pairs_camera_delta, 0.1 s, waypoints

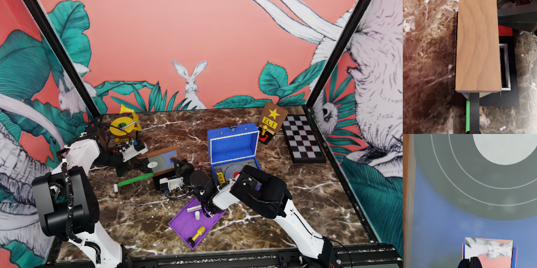R -104 117 875, -59 -57 57, -6 -67 -74, 0. L -237 122 823, 62 29 73, 37 71 -59, 4. Camera 827, -1 -63 -78

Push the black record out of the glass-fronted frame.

R: position x=+16 y=-28 z=-16 rotation rx=+0.9 ry=-0.2 rz=+1.3 | L: position x=-10 y=+4 z=-4 rotation rx=+0.6 ry=+0.4 rz=+0.6 grip=-4
